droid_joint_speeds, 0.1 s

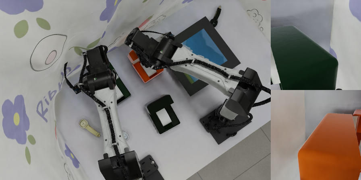R joints 25 106 89 -50 10 113, 410 -72 137, 42 0 -91, -91 0 -42, 38. L joints -18 110 94 -54 -6 -107, 429 107 129, 37 0 -93, 93 0 37, 37. Camera 210 83 977, 9 -6 -99, -56 -83 0

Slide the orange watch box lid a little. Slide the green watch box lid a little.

[0.01, -0.01, -0.03, 0.02, 0.01, 0.01, 0.65, -0.01, -0.01, -0.04, 0.02, -0.01, -0.01, 0.65]
